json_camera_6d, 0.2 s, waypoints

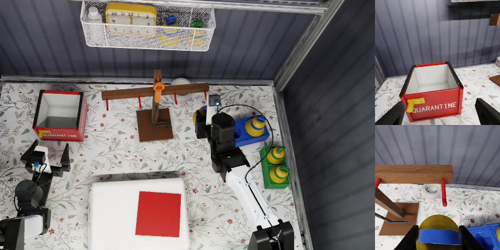R 62 -39 1100, -20 -60 78, 98 -10 17, 52. L -435 68 1075, 8 -90 44, 98 15 14, 92. Camera 1205, 12 -42 -90
{"right": {"position": [0.062, -0.039, 1.100], "rotation": [0.027, -0.794, -0.607, 0.980, -0.099, 0.173], "gripper": 0.052}, "left": {"position": [-0.435, 0.068, 1.075], "rotation": [0.190, -0.415, -0.890, 0.979, 0.151, 0.138], "gripper": 0.092}}

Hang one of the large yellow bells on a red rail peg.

{"right": {"position": [0.064, -0.047, 1.106], "rotation": [0.015, -0.793, -0.609, 0.976, -0.122, 0.183], "gripper": 0.011}, "left": {"position": [-0.435, 0.068, 1.075], "rotation": [0.190, -0.415, -0.890, 0.979, 0.152, 0.138], "gripper": 0.092}}
